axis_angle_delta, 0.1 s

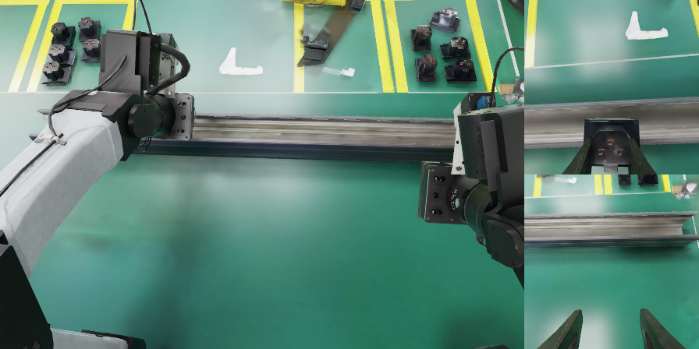R 248 -200 167, 58 -4 -82, -4 -100 1, 55. L 389 196 119, 58 -2 -82, -8 -100 -3, 32. Camera -5 1 699, 44 7 -89, 4 -100 -6

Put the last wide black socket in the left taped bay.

right gripper: 5.4
left position: 2.7 2.5 0.3; rotation: -0.03 -0.70 -0.71 2.1; gripper: 0.0
